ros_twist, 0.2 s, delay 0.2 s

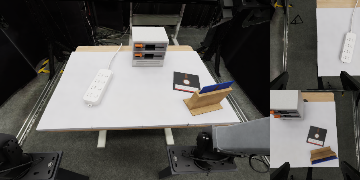R 271 -329 325, 50 -2 -87, 0 -100 2, 92. L 280 319 315, 47 -1 -88, -2 -100 0, 92. Camera -70 -50 465, 63 -5 -78, -5 -100 2

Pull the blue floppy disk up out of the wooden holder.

right_twist: {linear: {x: -0.018, y: 0.008, z: -0.041}, angular: {x: -0.23, y: 0.19, z: 0.33}}
right_gripper: {position: 0.040}
left_twist: {linear: {x: 0.121, y: -0.075, z: -0.020}, angular: {x: -0.16, y: -0.21, z: -0.24}}
left_gripper: {position: 0.050}
